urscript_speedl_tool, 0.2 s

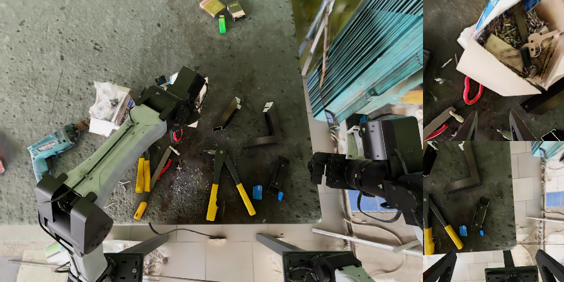R 278 524 97, -1 95 31, 99 4 -9, 95. L -89 645 271, -2 95 31, 90 -12 43, 39. Camera 751, 0 96 29, 100 0 0

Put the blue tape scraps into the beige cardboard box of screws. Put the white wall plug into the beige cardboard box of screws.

speedl(in_tool([-0.039, -0.051, 0.057, -0.05, -0.17, 0.16]), a=5) # right
rq_move(0) # right
speedl(in_tool([-0.035, -0.023, 0.008, 0.12, -0.04, -0.23]), a=5) # left
rq_move(154) # left
